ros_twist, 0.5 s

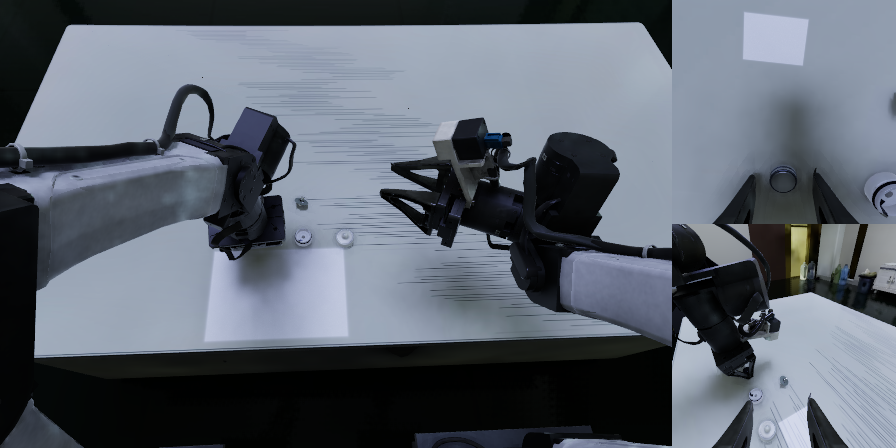R 334 -97 159, 46 87 -15, 88 -47 -2, 37. L 334 101 14, 21 2 -98, 10 -100 0, 40. Camera 64 0 561, 47 -4 -88, -5 -100 3

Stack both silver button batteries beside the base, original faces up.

right_twist: {linear: {x: 0.000, y: 0.000, z: 0.000}, angular: {x: 0.00, y: 0.00, z: 0.00}}
right_gripper: {position: 0.038}
left_twist: {linear: {x: -0.006, y: -0.006, z: 0.087}, angular: {x: 0.00, y: 0.10, z: 0.00}}
left_gripper: {position: 0.040}
